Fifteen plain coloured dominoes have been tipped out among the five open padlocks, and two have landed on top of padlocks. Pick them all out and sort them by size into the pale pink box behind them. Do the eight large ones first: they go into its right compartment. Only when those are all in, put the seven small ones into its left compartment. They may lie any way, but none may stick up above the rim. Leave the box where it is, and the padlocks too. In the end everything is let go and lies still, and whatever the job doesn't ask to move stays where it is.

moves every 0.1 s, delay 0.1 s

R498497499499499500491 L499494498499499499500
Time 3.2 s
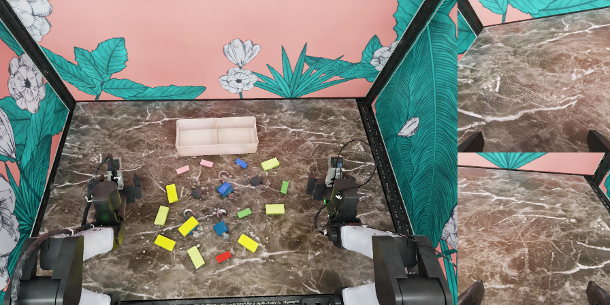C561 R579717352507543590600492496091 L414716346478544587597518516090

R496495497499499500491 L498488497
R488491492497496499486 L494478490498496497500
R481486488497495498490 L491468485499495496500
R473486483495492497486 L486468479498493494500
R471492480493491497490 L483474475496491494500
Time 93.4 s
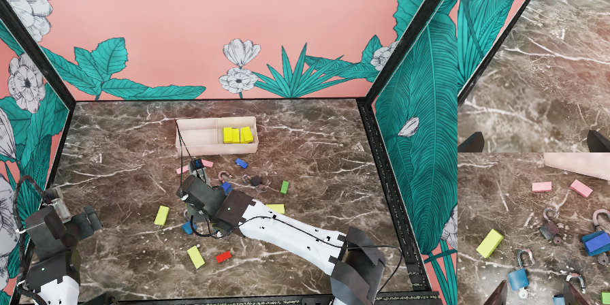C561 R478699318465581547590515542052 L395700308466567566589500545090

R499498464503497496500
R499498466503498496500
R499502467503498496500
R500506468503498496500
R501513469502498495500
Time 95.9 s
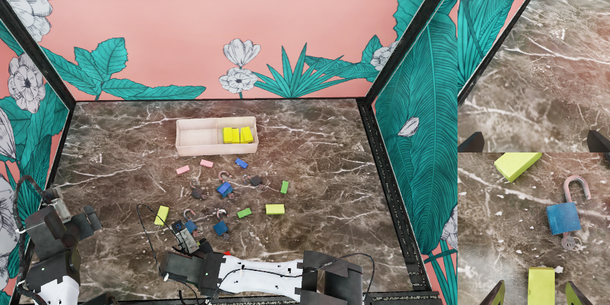C561 R473723291469583546584501554054 L395700308466567566589500545090

R506504501501501497500
R506504501501501497500
R505502501
R504502500
R503502500
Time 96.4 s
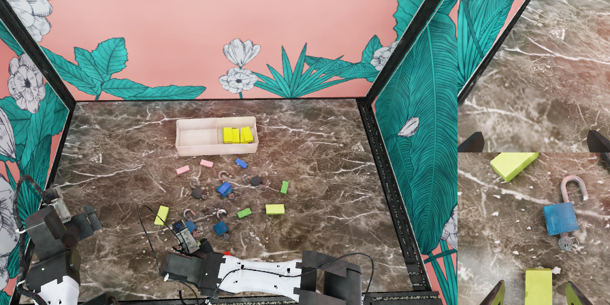C561 R474724291470583548584499554054 L395700308466567566589500545090

R503502500
R502501499
hold
hold
hold
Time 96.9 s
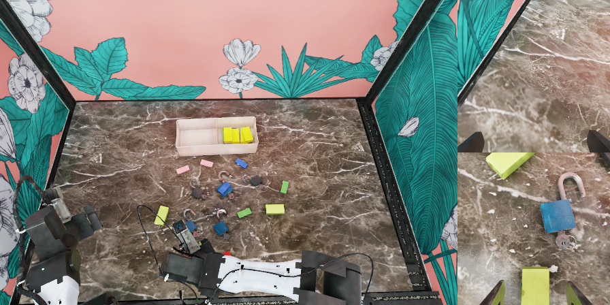C561 R475724291472583548584498554055 L395700308466567566589500545090

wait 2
R500504500
R500508500
R500511500
R497508501
R495505502501500503500
R494504502501500504500
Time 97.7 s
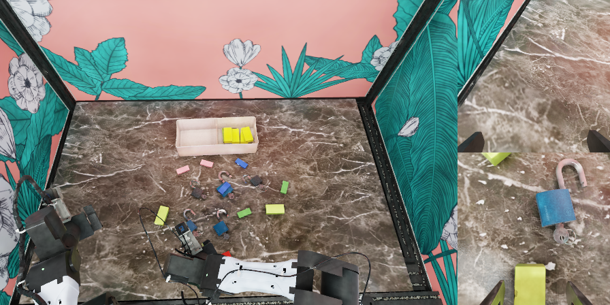C561 R477728291474584547584496554055 L395700308466567566589500545090

R494506502501500503500
R494507502
R494504502
R495501501501500503500
R495498502501500503500
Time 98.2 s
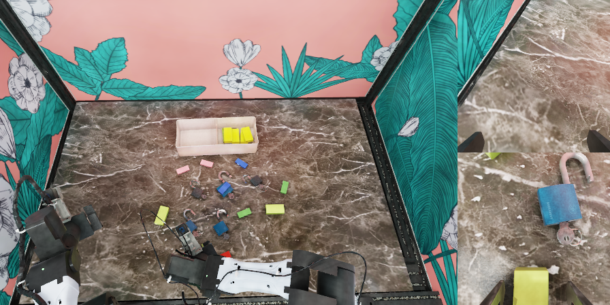C561 R476731291473584547584497553055 L395700308466567566589500545090

R495498501501500503500
R495498501
R495498501
R496498501
R497498501
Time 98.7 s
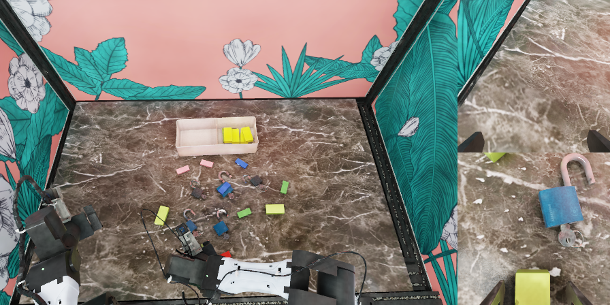C561 R476731291472583548585498553055 L395700308466567566589500545090

R498499500
hold
hold
R500500500500500500461
R500500500500500500461
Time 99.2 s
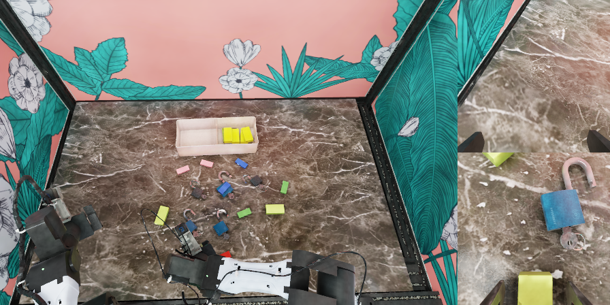C561 R475730291471583548585498553036 L395700308466567566589500545090

R500500500500500500480
R500500500500500500489
R500500500500500500489
R500500500500500500489
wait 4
R496487501500500502490
R492475502501500505490
R489460502501500507490
R486445503502500509490
R490442513502501509490
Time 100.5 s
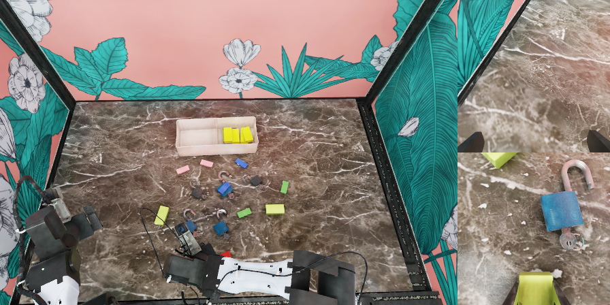C561 R474727292470582548585500553028 L395700308466567566589500545090

R498448521502502507490
R508462528501503503490
R514470532501503501490
R513471532501502501490
R509468530501500502490
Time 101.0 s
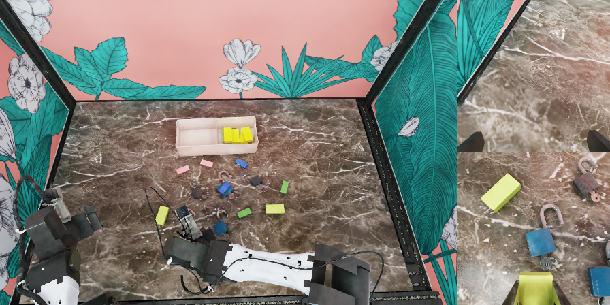C561 R476717302471580552588501548028 L395700308466567566589500545090

R506466530501500503490
R506466531501500504490
R507469530500500504490
R508471530500500503490
R507474530500500503490
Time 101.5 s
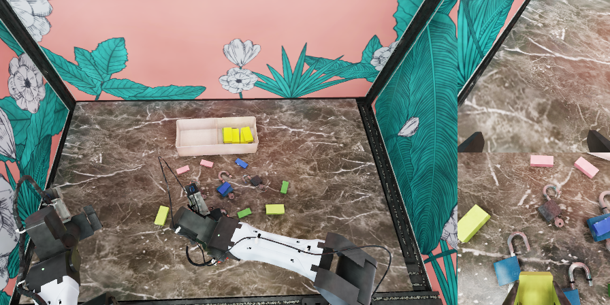C561 R481712316475580555591500542028 L395700308466567566589500545090

R506476530500500503490
R507483530499500501490
R507488530499500500490
R506491530498501500490
R507493530498501500490
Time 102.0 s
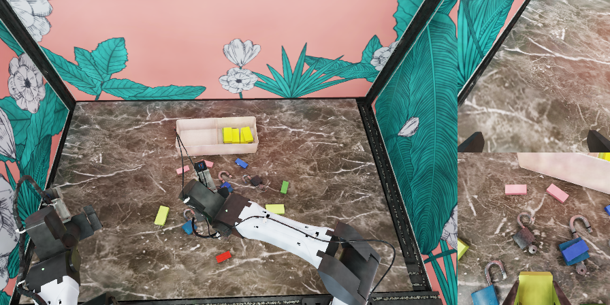C561 R485707328477578558593500537028 L395700308466567566589500545090

R507491530498501500490
R507487531499501501490
R507486531499501502490
R507487531500501502490
R508488531499501501490
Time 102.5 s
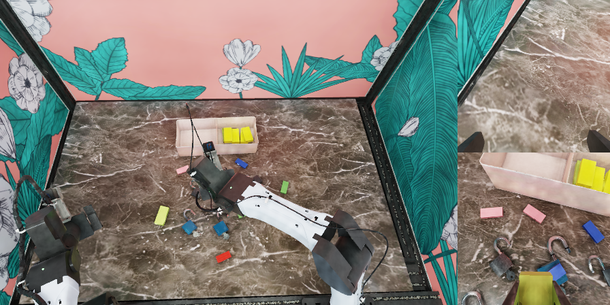C561 R490705343483578560596499529028 L395700308466567566589500545090

R507489532499501501490
R507489532499501502490
R508490531499501502490
R508490531499501502490
R507490532500501502490
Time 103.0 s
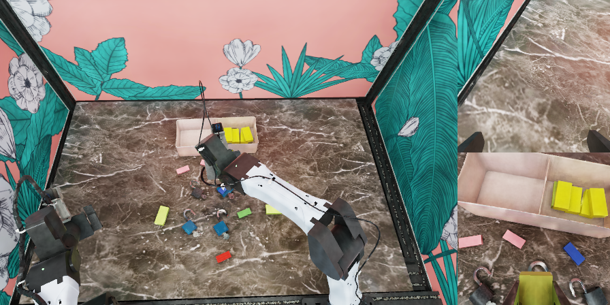C561 R495703356486578561597499523028 L395700308466567566589500545090

R508491532500501502490
R508491532500501501490
R508492532499501501490
R508493532499501502490
R510495531499501502490
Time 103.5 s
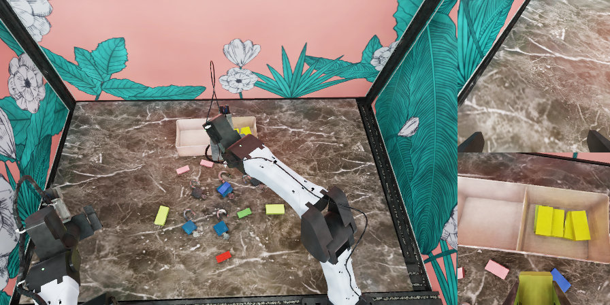C561 R499701372491577563599499515028 L395700308466567566589500545090

R510496531499501502490
R509497531499500502490
R509498532499500502490
R509501530499500501490
R509503530499500501490
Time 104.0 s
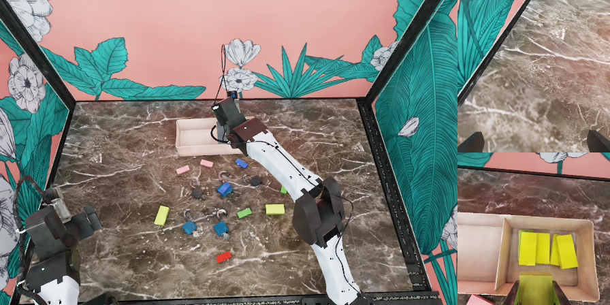C561 R504702384494576564600499510028 L395700308466567566589500545090

R509508528499500501490
R508512527499500502490
R507521519498500501490
R505524513
R502522508498498501490
